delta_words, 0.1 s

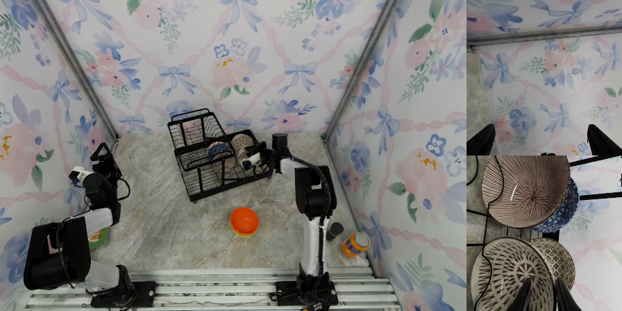R 81 786 678, -72 42 56, -24 -90 36, 26. L -457 647 535, -31 -9 95, 12 -99 -5, 93. Camera 895, 1 77 64, 100 -2 0

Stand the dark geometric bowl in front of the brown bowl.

R right 25 up 14 near 24 tipnear 3 cw 3 tipright 1 open 10 L right 16 down 15 near 7 tipnear 4 cw 7 tipright 2
